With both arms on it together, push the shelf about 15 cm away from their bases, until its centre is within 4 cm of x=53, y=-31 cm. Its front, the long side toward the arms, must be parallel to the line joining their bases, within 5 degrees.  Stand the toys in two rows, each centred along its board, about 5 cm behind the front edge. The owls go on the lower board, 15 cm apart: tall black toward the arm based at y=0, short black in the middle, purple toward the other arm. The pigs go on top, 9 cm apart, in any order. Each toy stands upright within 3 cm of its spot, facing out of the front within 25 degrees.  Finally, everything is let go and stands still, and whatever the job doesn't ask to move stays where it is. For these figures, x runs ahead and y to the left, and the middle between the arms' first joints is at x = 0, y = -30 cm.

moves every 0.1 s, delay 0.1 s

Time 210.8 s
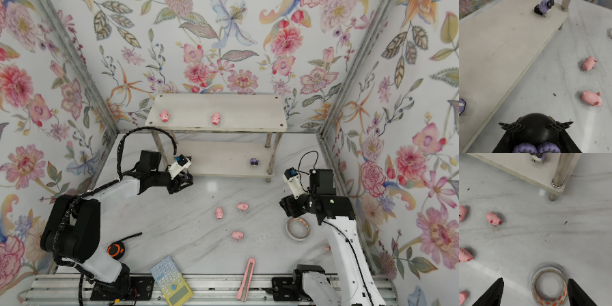C550 R557676340475582552590500543065 L468689370571560537552491415040

L521485545505471502500
L522490547506468502500
L515493542506473501500
L517491542508472500500
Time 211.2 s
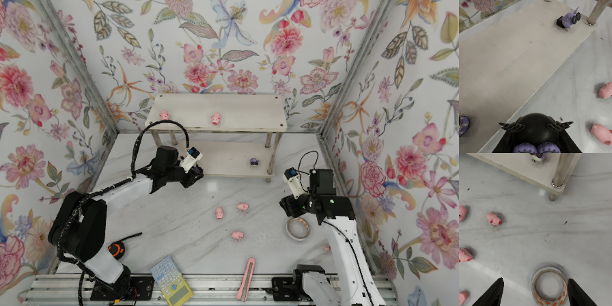C550 R557676340475582552590500543065 L478688377559563550568494427040

L517489544510470499500
L518488547511467499500
L520489545512467498500
L514489542512468497500
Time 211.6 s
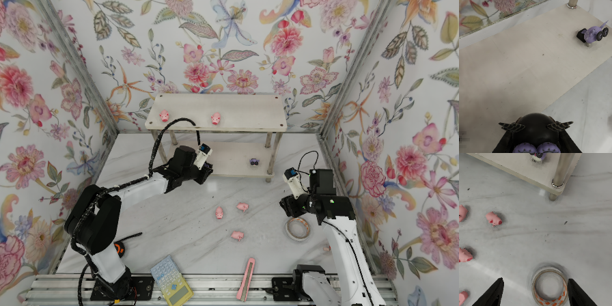C550 R557676340475582552590500543065 L486689383545564562582497443040

L508488540513469496500
L505487536513471496500
L506486533513472496500
L506486529513474496500
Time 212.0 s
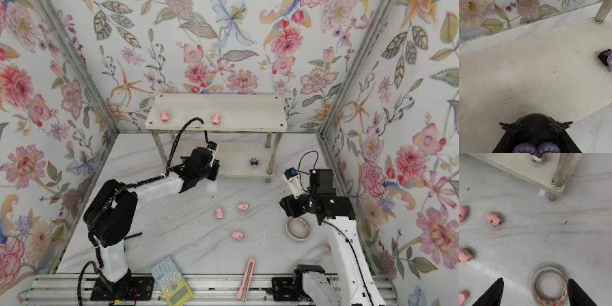C550 R557676340475582552590500543065 L490690390530561574593500462040

L506487526513476496500
L504490523513477496500
L503491521513477496500
L503493520513478496500
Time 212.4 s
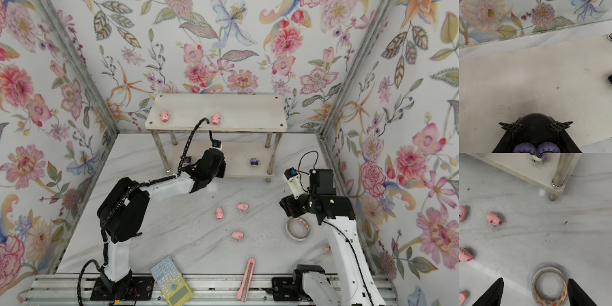C550 R557676340475582552590500543065 L494690393518556581597501478040

L504493518513478495500
L502496516513482495500
L500498514512485496500
L497500513510488497500
